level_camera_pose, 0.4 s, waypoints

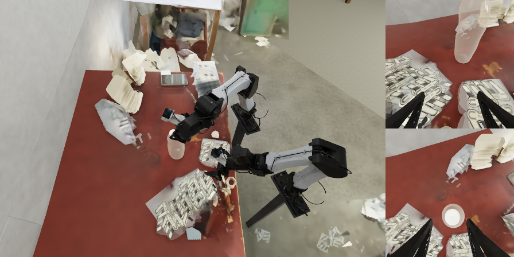R -77 822 489, -64 74 20, 30 0 95, 63. L 75 974 404, -84 50 20, 25 2 97, 95. Camera 1079, 0 85 52, 100 0 0
R481706372436574520530500595063 L519743351416550520525502597095

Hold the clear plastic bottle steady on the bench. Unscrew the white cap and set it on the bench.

R481704374435572524533498594062 L504742366407517533533501594095
